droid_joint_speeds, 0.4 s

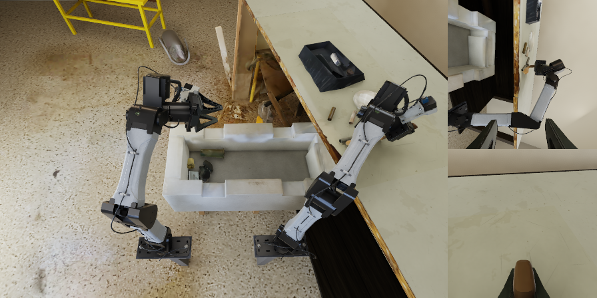R joints -38 105 119 -52 47 26, 288 -607 568, -2 -91 -42, -100 -1 5, 14. L joints -12 92 116 -62 62 -58, 309 15 632, 19 -94 -29, 11 -28 95, 52. Camera -149 -1 1181, 52 -1 -86, -1 -100 0

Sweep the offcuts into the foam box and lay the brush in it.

[0.01, 0.02, 0.03, -0.03, 0.02, 0.02, 1.00, 0.00, 0.00, 0.00, 0.00, 0.00, 0.00, 0.43]
